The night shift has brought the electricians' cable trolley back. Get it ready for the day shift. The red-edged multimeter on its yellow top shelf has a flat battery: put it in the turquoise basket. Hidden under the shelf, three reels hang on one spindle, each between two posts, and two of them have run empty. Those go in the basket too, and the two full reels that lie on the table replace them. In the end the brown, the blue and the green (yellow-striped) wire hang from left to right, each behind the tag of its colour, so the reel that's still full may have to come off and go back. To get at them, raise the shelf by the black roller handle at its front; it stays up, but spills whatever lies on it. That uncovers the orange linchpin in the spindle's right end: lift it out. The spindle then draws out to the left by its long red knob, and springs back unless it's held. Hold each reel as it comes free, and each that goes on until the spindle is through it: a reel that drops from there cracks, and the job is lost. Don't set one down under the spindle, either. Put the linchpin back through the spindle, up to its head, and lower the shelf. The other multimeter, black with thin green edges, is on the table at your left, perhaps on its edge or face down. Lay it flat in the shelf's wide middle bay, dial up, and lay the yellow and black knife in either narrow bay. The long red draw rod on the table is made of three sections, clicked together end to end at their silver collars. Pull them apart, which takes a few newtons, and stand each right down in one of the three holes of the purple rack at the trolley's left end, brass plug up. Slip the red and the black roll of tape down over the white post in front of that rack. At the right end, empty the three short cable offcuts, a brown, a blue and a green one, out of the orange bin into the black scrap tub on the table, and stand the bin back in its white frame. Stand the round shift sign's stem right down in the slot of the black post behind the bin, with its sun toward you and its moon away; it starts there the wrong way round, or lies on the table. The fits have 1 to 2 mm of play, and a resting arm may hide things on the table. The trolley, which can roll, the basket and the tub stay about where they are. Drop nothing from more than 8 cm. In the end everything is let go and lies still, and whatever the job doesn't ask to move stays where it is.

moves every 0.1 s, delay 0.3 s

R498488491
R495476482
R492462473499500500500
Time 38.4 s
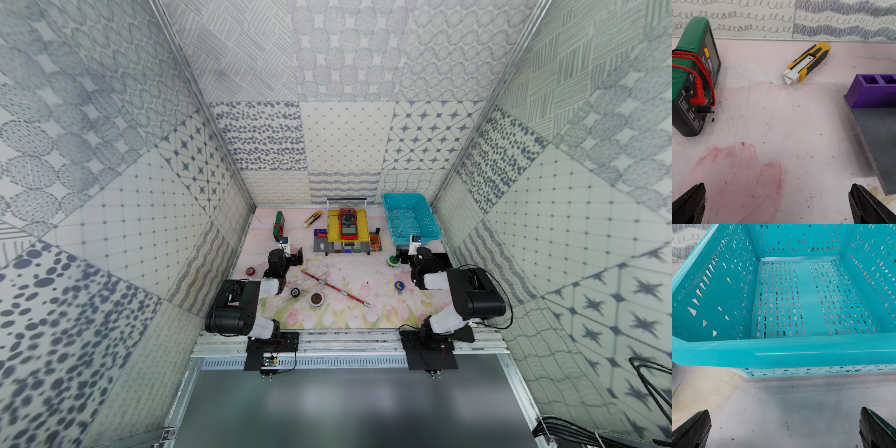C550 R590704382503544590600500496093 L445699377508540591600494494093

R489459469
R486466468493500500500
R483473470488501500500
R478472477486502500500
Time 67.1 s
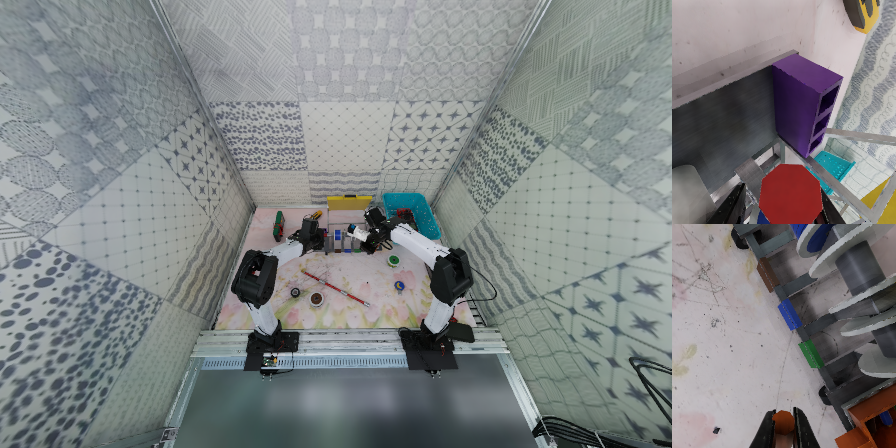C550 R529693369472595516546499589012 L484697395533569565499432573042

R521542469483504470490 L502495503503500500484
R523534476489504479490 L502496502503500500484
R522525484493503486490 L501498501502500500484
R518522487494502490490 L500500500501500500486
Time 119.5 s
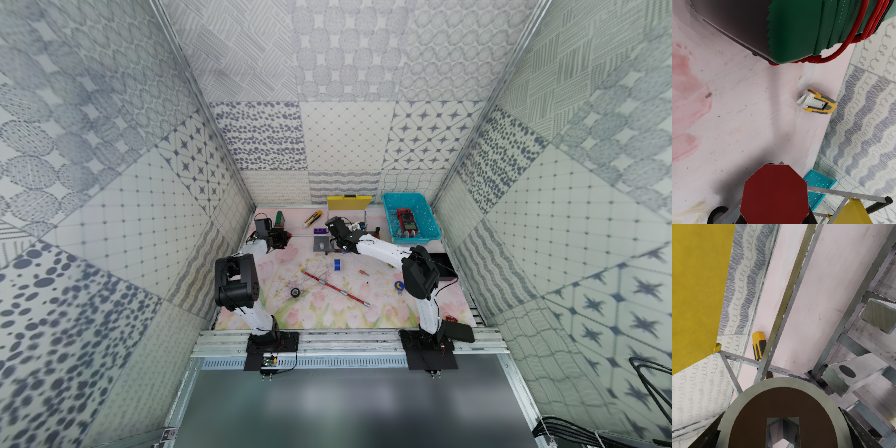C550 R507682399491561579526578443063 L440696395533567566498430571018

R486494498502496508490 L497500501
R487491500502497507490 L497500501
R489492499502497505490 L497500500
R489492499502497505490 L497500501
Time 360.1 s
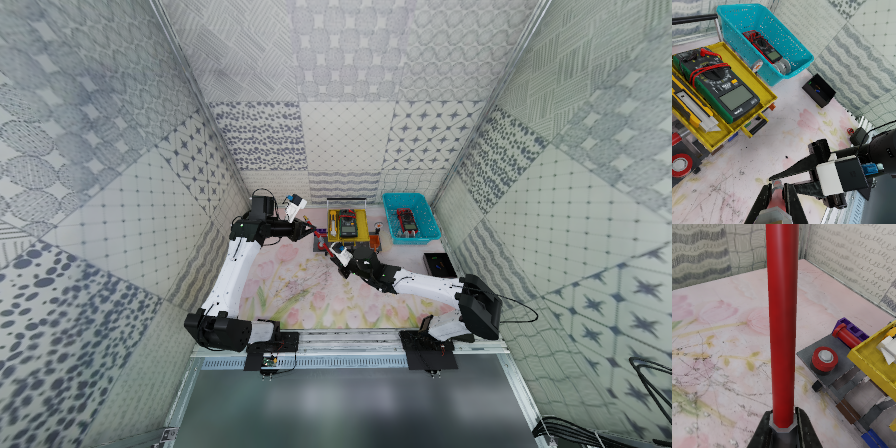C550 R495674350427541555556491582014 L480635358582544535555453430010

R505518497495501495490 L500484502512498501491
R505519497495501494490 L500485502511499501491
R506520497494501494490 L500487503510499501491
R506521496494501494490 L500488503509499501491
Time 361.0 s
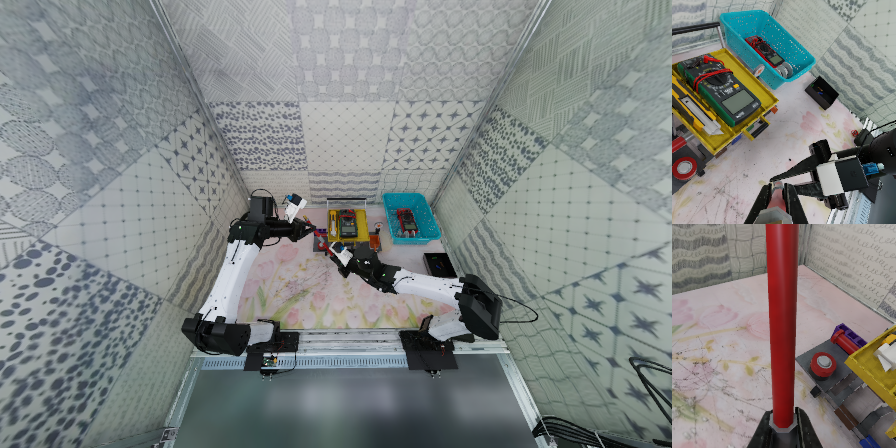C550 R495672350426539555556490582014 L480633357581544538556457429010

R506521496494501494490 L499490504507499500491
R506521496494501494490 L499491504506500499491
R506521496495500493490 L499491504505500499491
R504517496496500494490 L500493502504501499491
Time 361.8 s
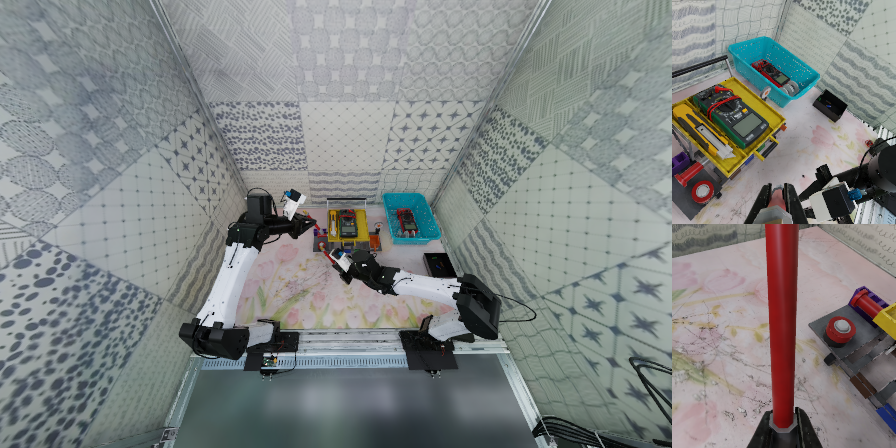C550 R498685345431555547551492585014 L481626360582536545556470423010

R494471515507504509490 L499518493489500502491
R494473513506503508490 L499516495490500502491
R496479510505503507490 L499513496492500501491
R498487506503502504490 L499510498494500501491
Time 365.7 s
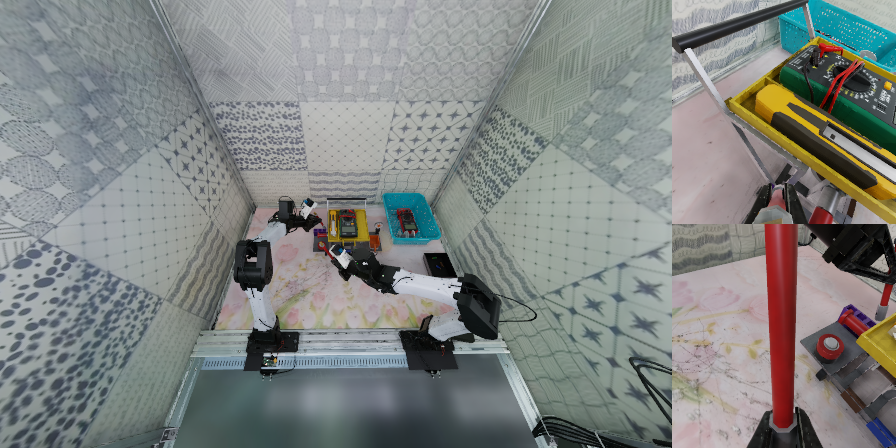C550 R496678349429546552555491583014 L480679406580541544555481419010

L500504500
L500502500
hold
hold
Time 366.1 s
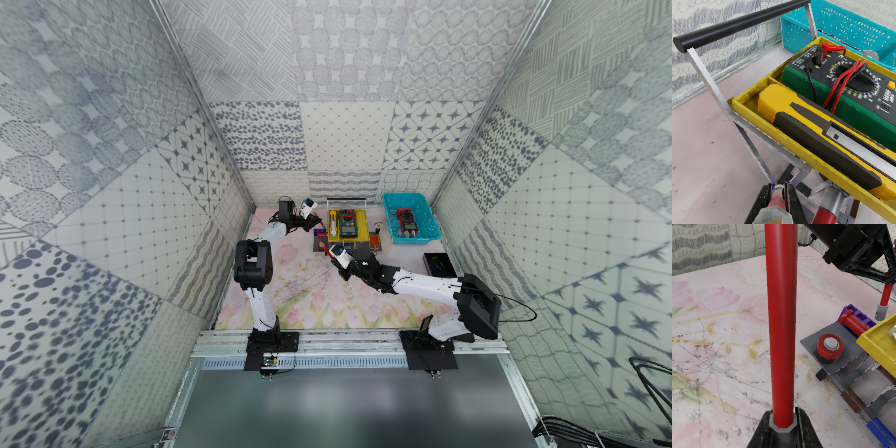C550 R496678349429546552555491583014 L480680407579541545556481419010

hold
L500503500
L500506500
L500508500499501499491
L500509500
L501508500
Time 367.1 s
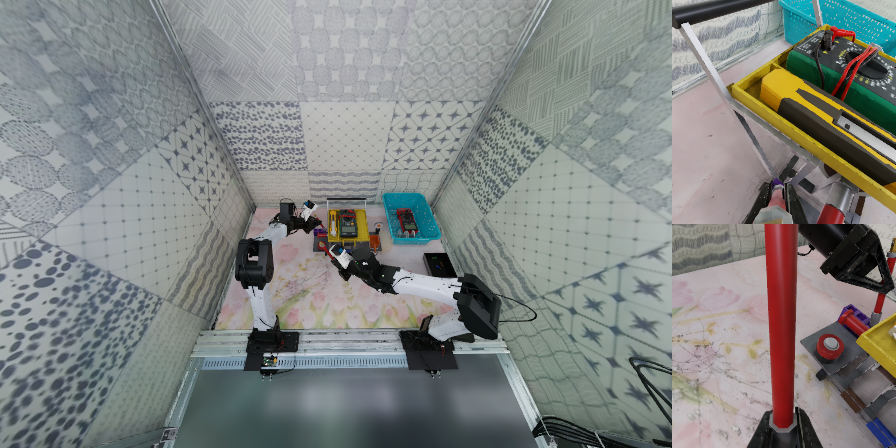C550 R496678349429546552555491583014 L480684407579542544556480420010

L495502500500500500491
L493503501
L490504501500499500491
L491506501
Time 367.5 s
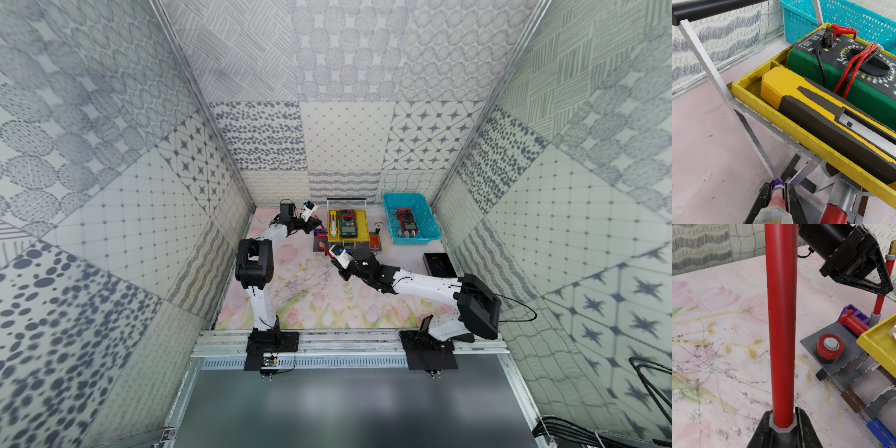C550 R496678349429546552555491583014 L480684407579542545556481419010

L492507501499498501491
L495507501498498503491
L498507500498499506491
L499507500498499507491
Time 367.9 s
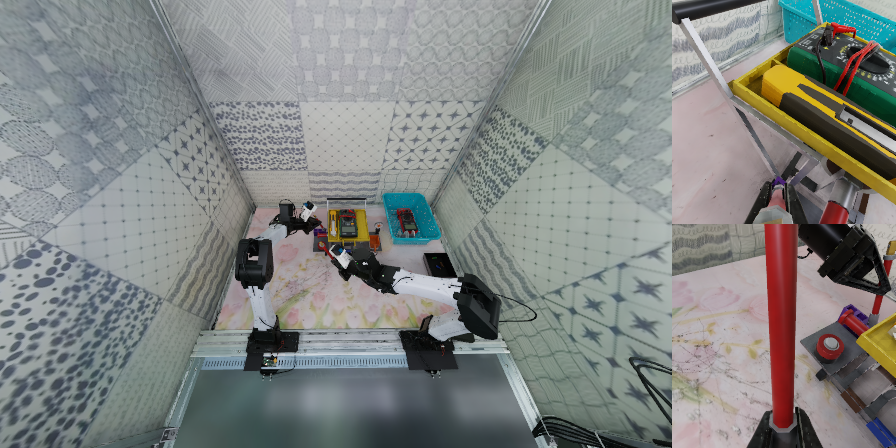C550 R496678349429546552555491583014 L479685407580541545555481419010

L501507500497498510491
L503507500496498512491
L500506500496497511491
L498506500497498508491
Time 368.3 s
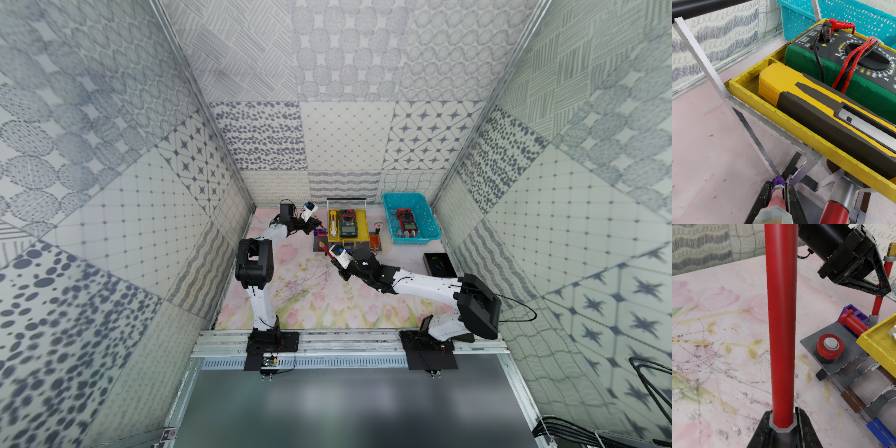C550 R496678349429546552555491583014 L480685407579543544555484418010

L497507500498498506491
L497506499497498504491
L496506499497498504491
L496506499497497504491
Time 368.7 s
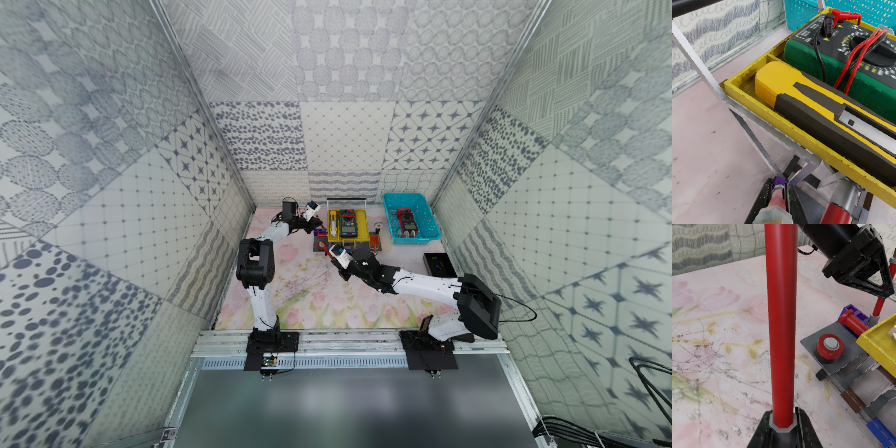C550 R496678349429546552555491583014 L481685407576548544556486418010

L496506499497498503491
L496506499497498502491
L496506499497498502491
L498505498497499501491
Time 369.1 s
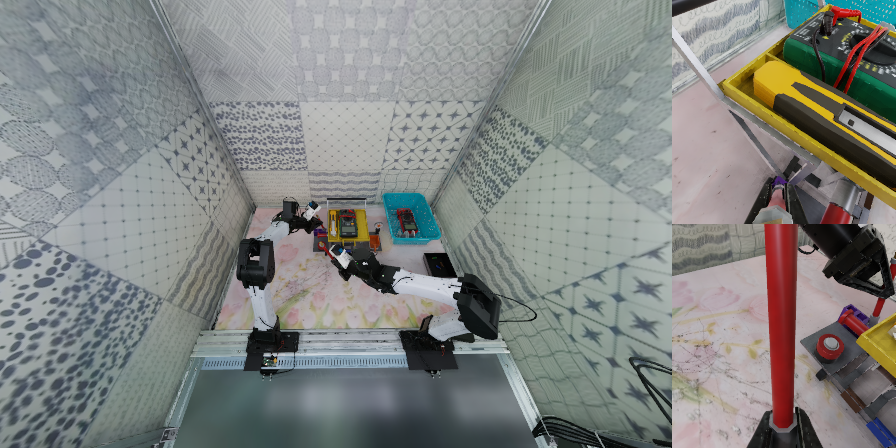C550 R496678349429546552555491583014 L481685407575549544556487418010

L498505498
L498505498
L498505499
L498504499
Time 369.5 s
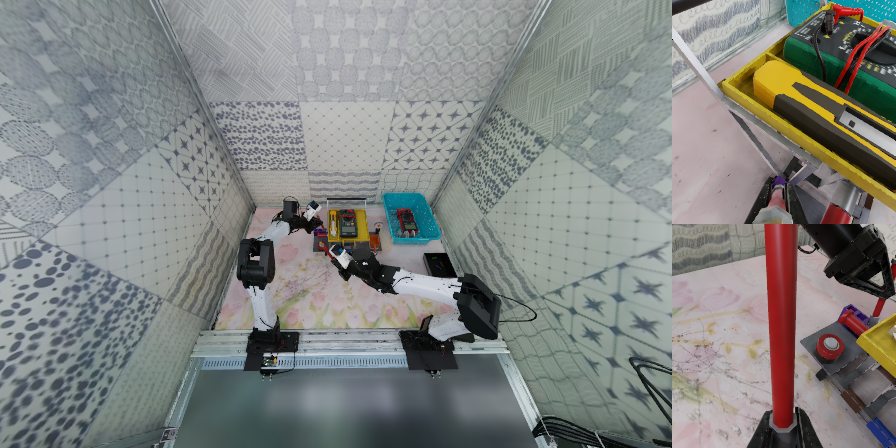C550 R496678349429546552555491583014 L481685407574550544557488419010

L498504499
L498504499
L498504499
L498504499
L498504499
L498504499
L498504499
L498504499
L498504499
L500504499499499503491
L500505499499499505491
L502505499499499509491
L503506499499500513491
L505507499499500515491
L506507499500500515491
L505507499500500512491
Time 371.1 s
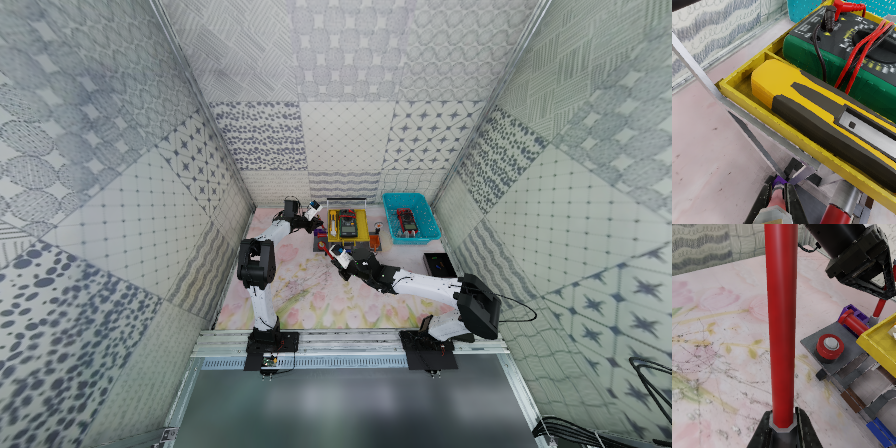C550 R496678349429546552555491583014 L482685407571555544557490419010

L505506499501500510491
L504506500501500506491
L503507500501500503491
L502507500
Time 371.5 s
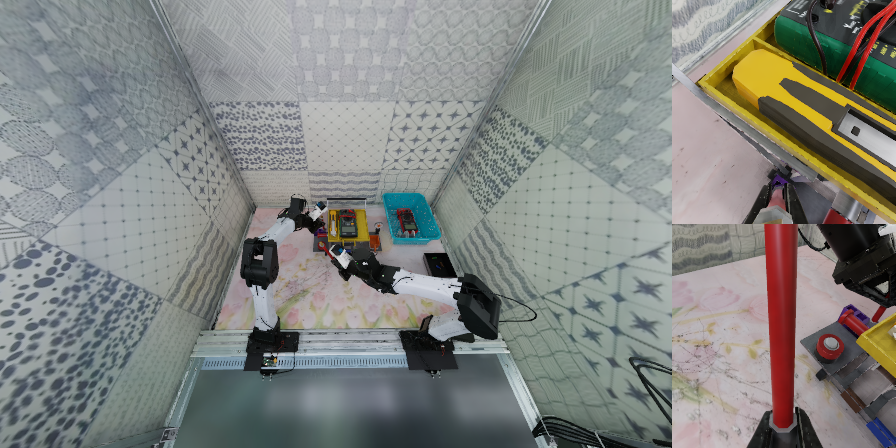C550 R496678349429546552555491583014 L484688407563564544558498419010

L502506500
L502504500
L502502500
hold
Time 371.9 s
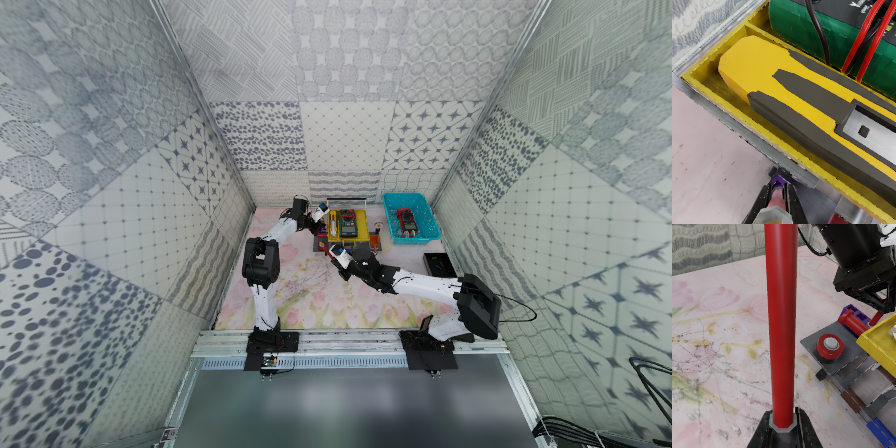C550 R496678349429546552555491583014 L484690407561566544558500419010

hold
hold
L502499500
L502498500
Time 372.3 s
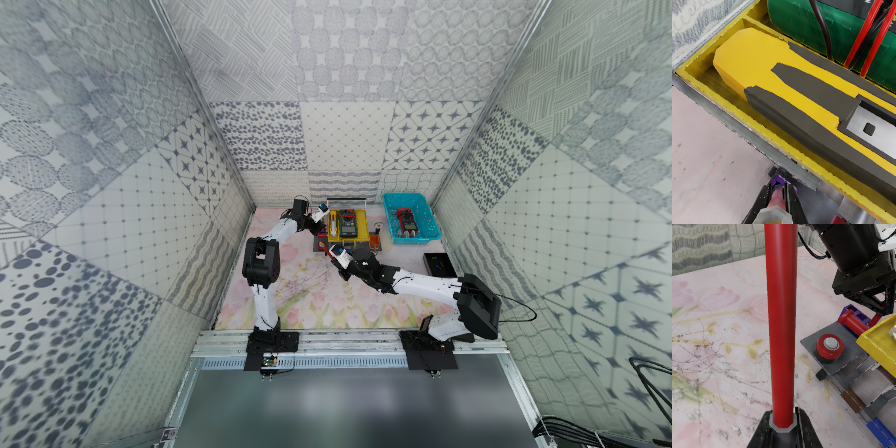C550 R496678349429546552555491583014 L484691407561566544558500419010

L502497500
L501497500
L502497500
L502497500
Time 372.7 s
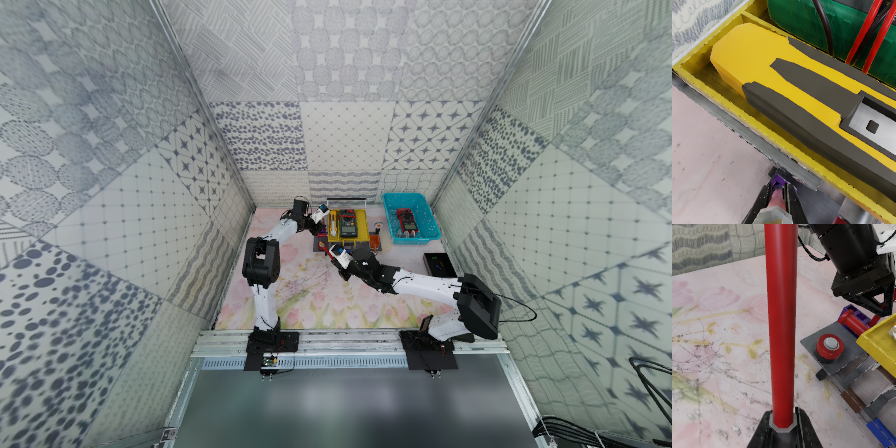C550 R496678349429546552555491583014 L484692407561566544558500419010

L501497500
L501497500
L502497499
L502498498
L502498498501500499514
L502497498500500499514
L502494498501501499512
L505488501503502498500
L505489501503502498500
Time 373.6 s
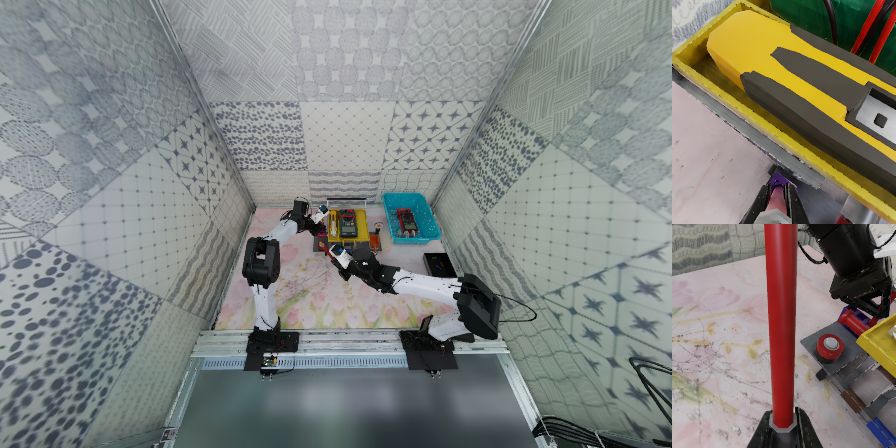C550 R496678349429546552555491583014 L483694406559568543560499420022

L505489501503502498500
L497482497503502498500
L489476493503502498500
L483470488503501498500
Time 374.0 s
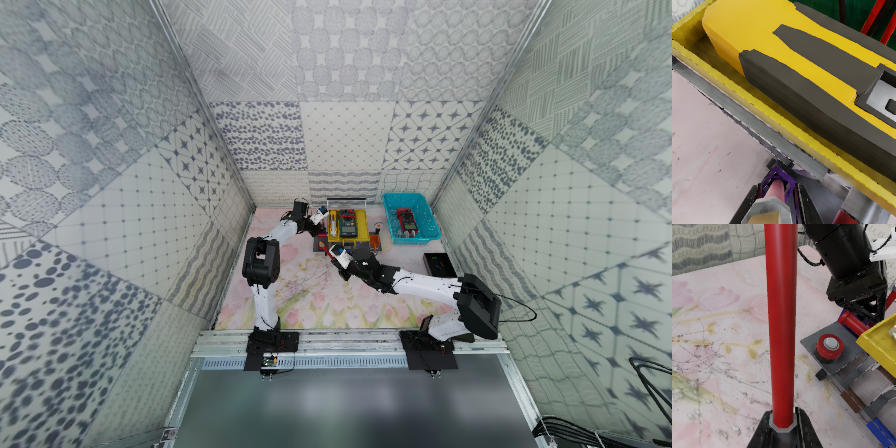C550 R496678349429546552555491583014 L483694406559568543560499420023

L481465487505501498500
L487463479505502495511
L492463471505503493511
L497463454503502488506
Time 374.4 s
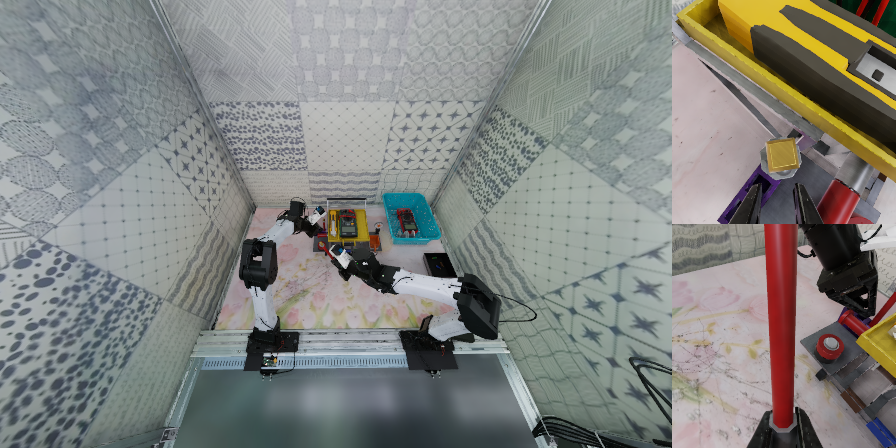C550 R496678349429546552555491583014 L477691402557570542562496421023

L500462442501501484500
L502460434500500481500
L502458433500500480500
L502459433500499479500
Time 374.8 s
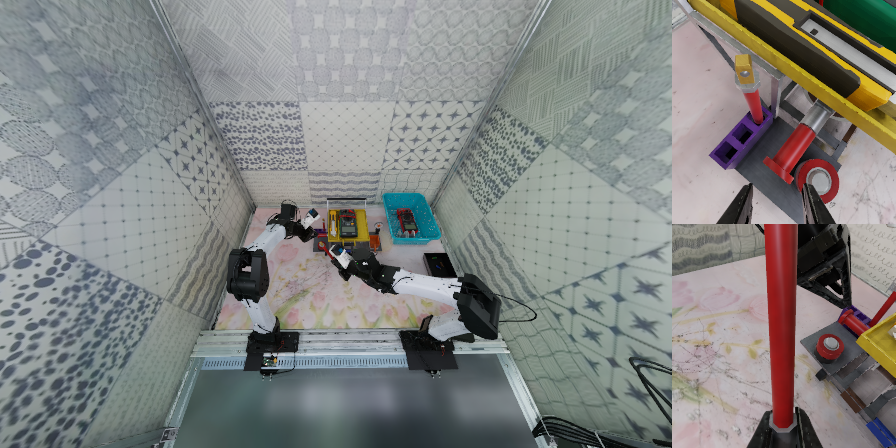C550 R496678349429546552555491583014 L473686386561569539562489422034

L502462432499499479500
L503464431497499479500
L503464430496500479500
L505467436496500480500
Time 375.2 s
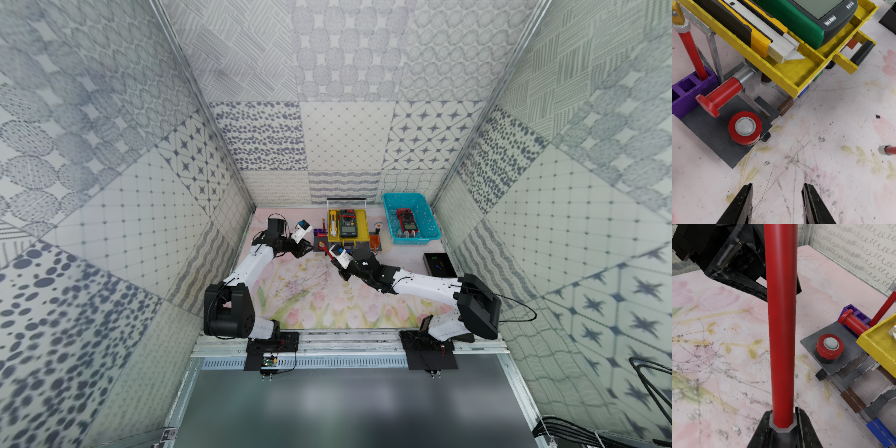C550 R496678349429546552555491583014 L471677361570560539563476426034

L508471442496501481500
L518479469497502485500
L526484494498503489500
L522488507500503493500
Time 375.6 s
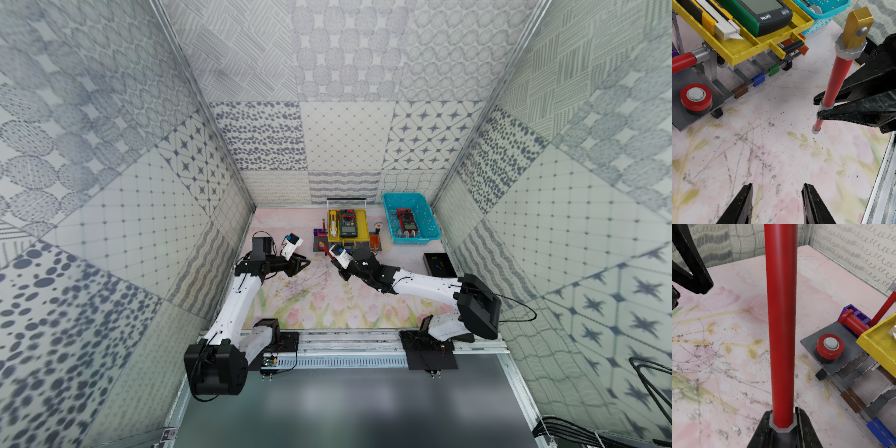C550 R496678349429546552555491583014 L471669340577550540561463430034

L514489512503501495500
L504488512506499497500
L503487511508499498500
L503487509508500498500
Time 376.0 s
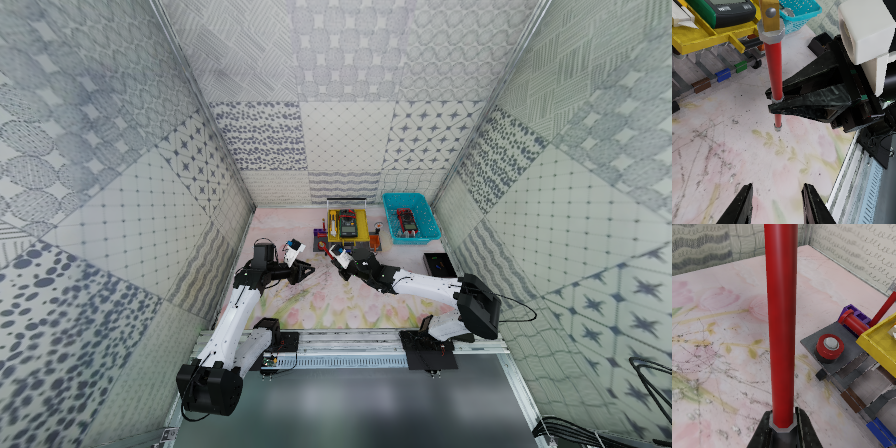C550 R496678349429546552555491583014 L477668335582547534556453432034

L503487509508500498500
L502488508508501498500
L502490506507501499500
L502492503505501499500
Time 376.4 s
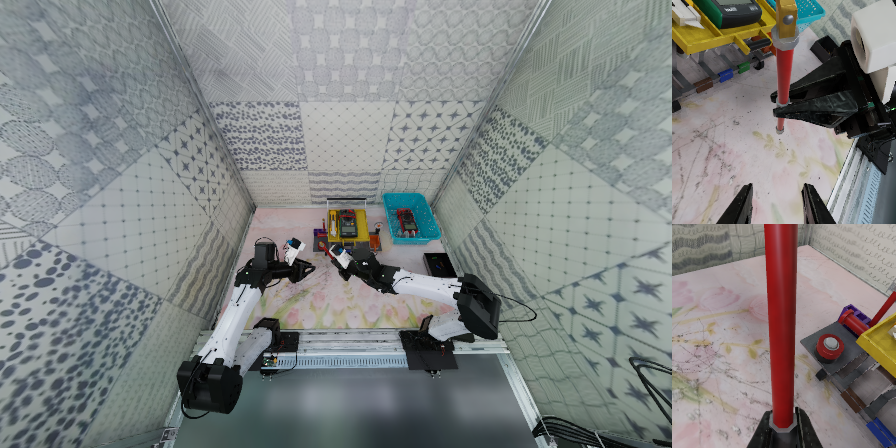C550 R496678349429546552555491583014 L477667337581546536557453432034

L501494501503501499500
L501496500
L501498499
L501498499
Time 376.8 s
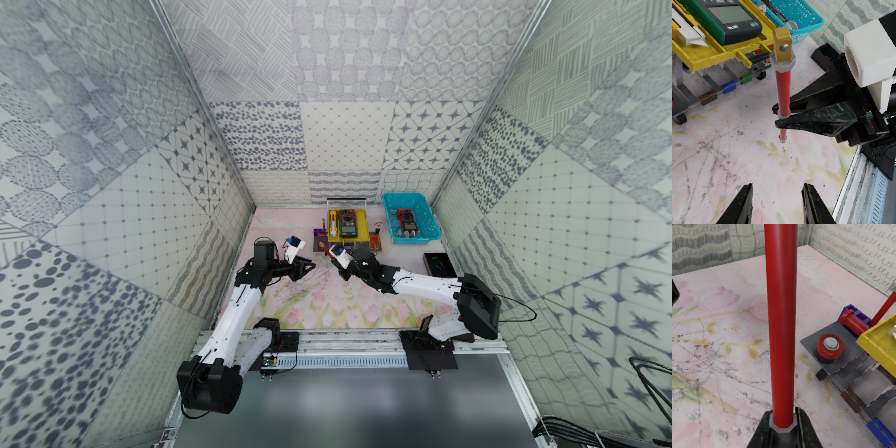C550 R496678349429546552555491583014 L477666338582543538556456430034

L501498499
hold
hold
L510499507
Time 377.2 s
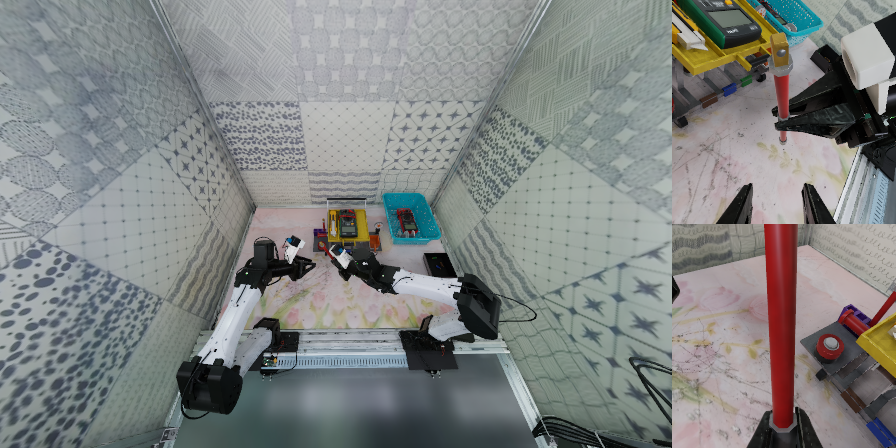C550 R496678349429546552555491583014 L477665338582543538556456430034

L519498514499501499500
L525498522
L523498528499497500500
L516498527500495500500
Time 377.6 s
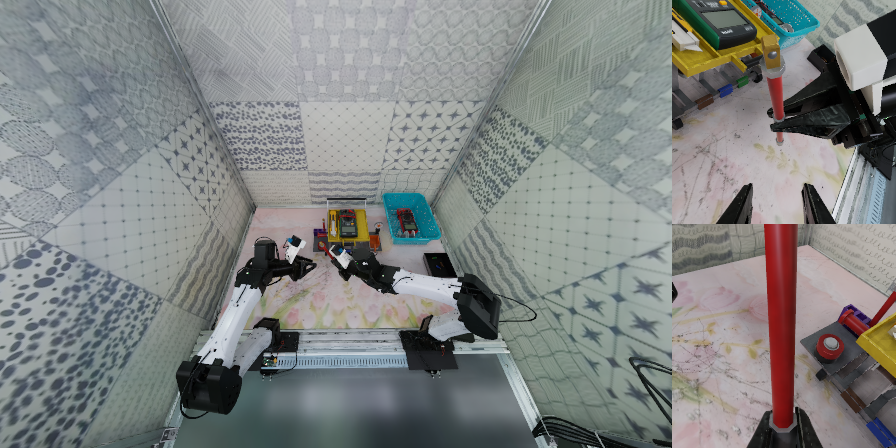C550 R496678349429546552555491583014 L480665338584542535553455428034

L512497524501494500500
L510496522501494500500
L508498519501495500500
L507499517501495501500
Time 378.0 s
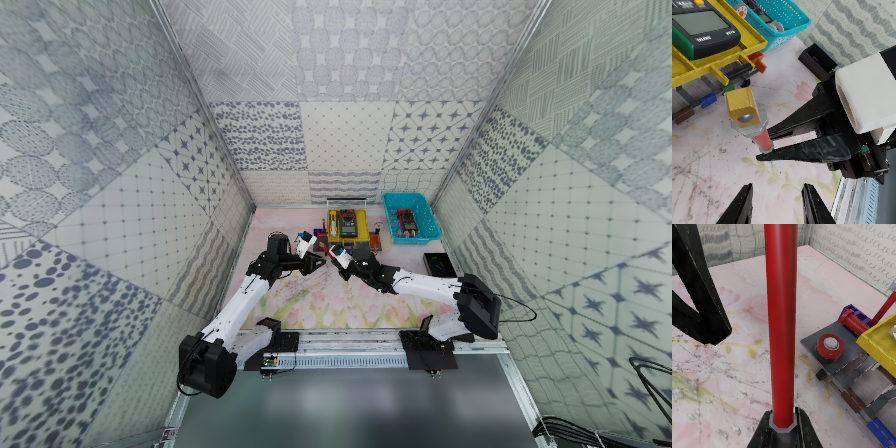C550 R496678349429546552555491583014 L488665343585542532551453428034

L505500516501495501500
L505499515501496501500
L504500515501496501500
L504501514500496501500
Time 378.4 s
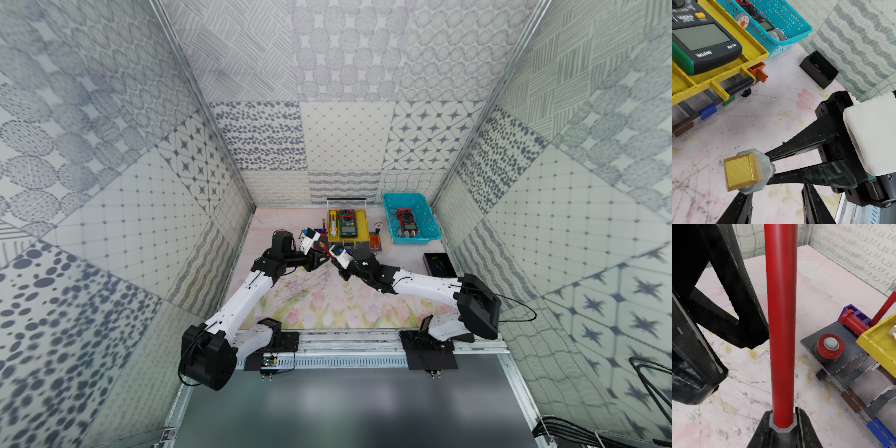C550 R496678349429546552555491583014 L491664346585541533551453428034

L505501513500496501500
L503501512500496501500
L501501510501496502500
L499501509501496502500
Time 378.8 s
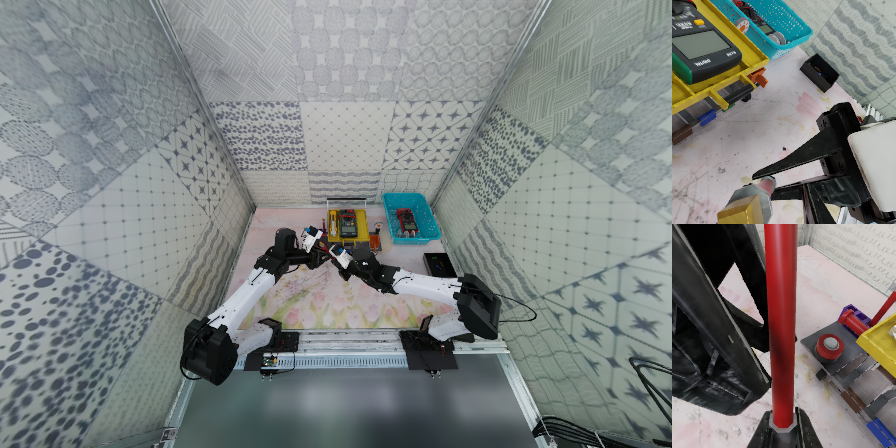C550 R496678349429546552555491583014 L493664348585541533551452429034

L499501508501496502500
L498501508501496501467
L498502508500497501467
L501500504500499500486
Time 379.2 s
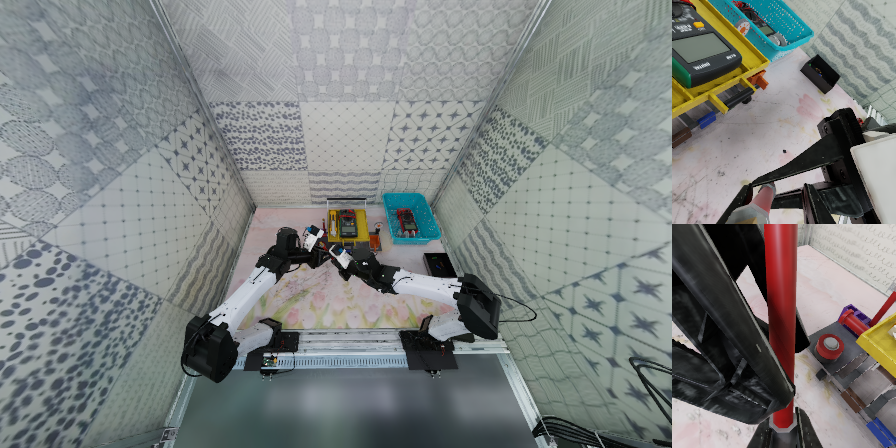C550 R496678349429546552555491583014 L494664349585541534552453429034

L503498501500501499491
L502498501500500499491
L502498500500500499491
L501498500
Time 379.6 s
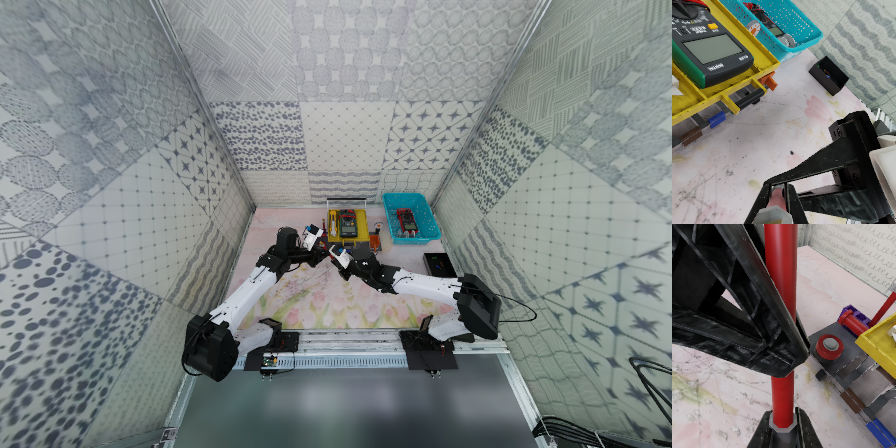C550 R496678349429546553555491583014 L493665351583543537555454430010

L501498500
L501498500
L501498500
L501498500
L501498500
L501498500
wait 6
R500500500500500500521
R500500500500500500521
R500500499500500500517
L496503501
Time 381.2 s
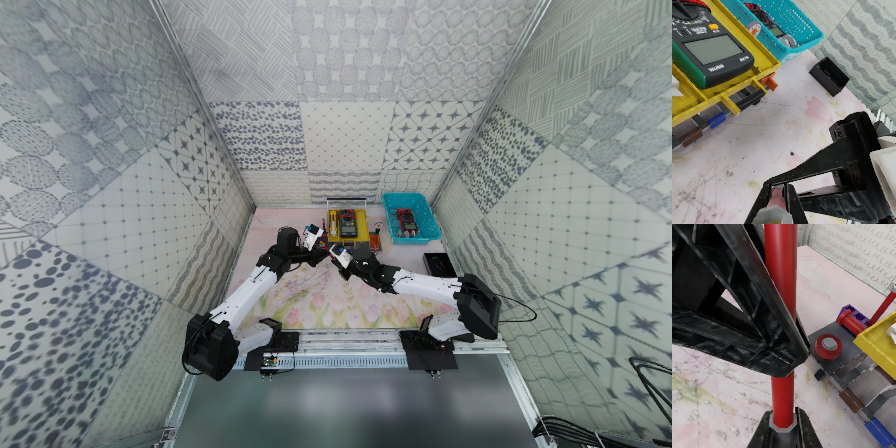C550 R496678349429546553555491583016 L493665351583543537555453431010

L495504501501500503491
L496505501501500503491
L497504500
L496505500
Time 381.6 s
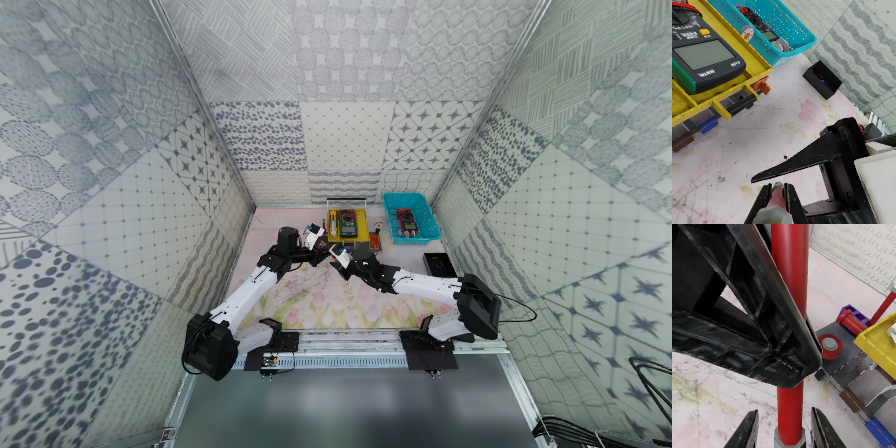C550 R496678349429546553555491583033 L495663351584540536553452430010

L497505500
L497504500
L493493503
L487482506
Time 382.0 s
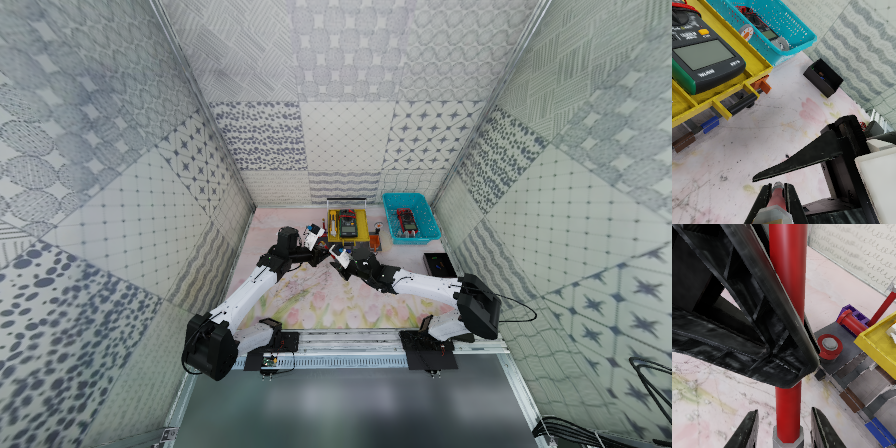C550 R496678349429546553555491583033 L494664350584541536553453429010

R499501499 L484472508
R497501499500499500500 L485469505
R496502499 L486474501497502500491
R496502500 L487477498496502500491
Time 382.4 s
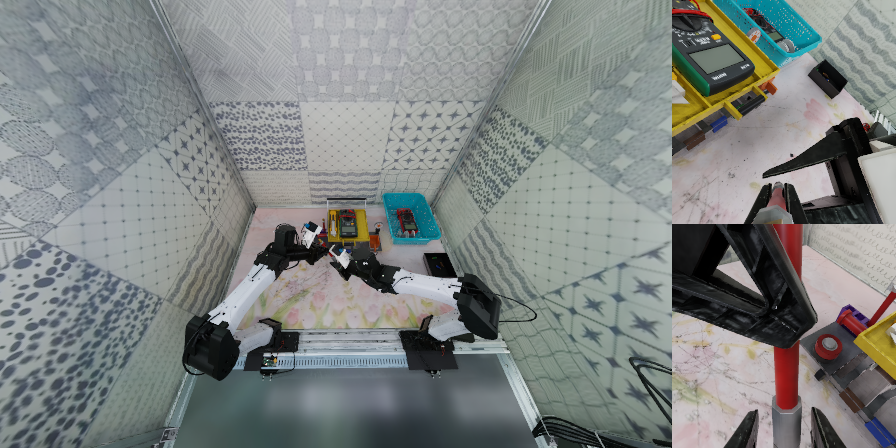C550 R496678349429546553555491583033 L490658353582541539556455430010

R496502501 L492488496495503500491
R497502501 L494490496495503500491
R497501501 L494491496495503500491
R497500501 L493489498496502500491
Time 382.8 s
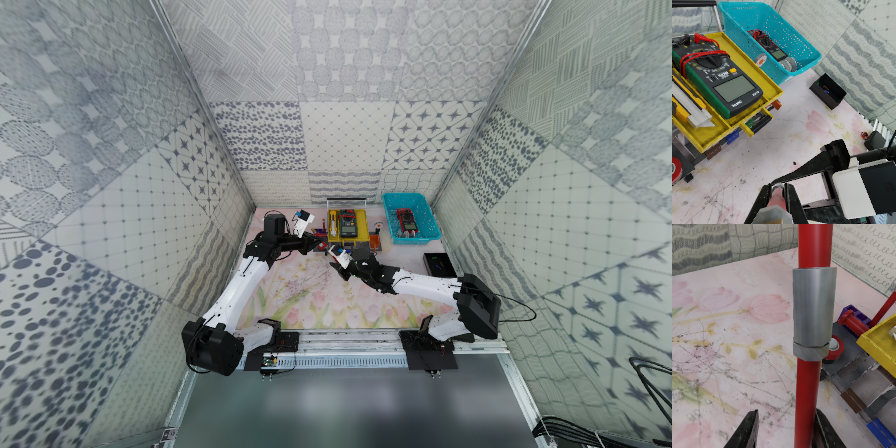C550 R495678349429546553555491583033 L485647356582541541556457430010

R497500501 L495491497497502500491
R497499501 L497493496497503499491
R498498501 L498496497496503499491
R498497500 L498496498496502499491
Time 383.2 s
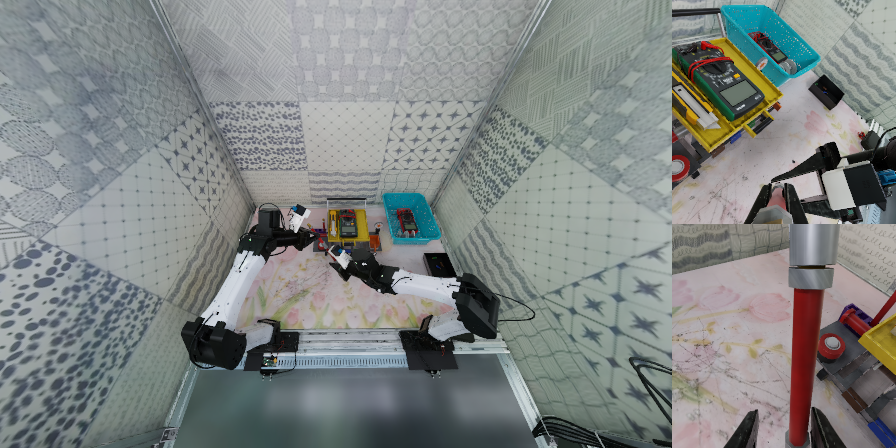C550 R495678349429547552555491583033 L483643357582542540556456430010

R498497500 L498496498497502499491
R499497500 L498495497497502499491
R499498501 L498495498497502499491
R499498501 L499496498497502499491
